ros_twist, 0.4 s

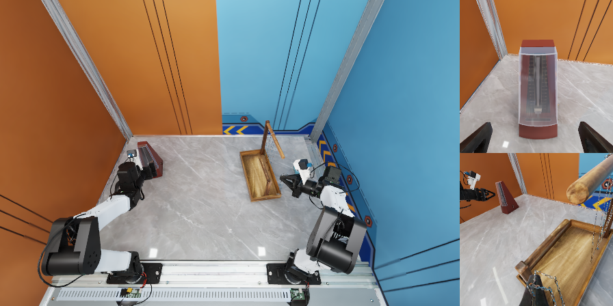R 323 -286 179, 53 81 -23, 78 -58 -24, 1. L 415 346 157, 91 19 -36, 20 -98 -1, 92. Camera -125 -70 881, 64 1 -77, 0 -100 -1

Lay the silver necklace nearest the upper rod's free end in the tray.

right_twist: {linear: {x: 0.060, y: 0.036, z: -0.100}, angular: {x: -0.05, y: -0.23, z: -0.19}}
right_gripper: {position: 0.000}
left_twist: {linear: {x: 0.000, y: 0.000, z: 0.000}, angular: {x: 0.00, y: 0.00, z: 0.00}}
left_gripper: {position: 0.093}
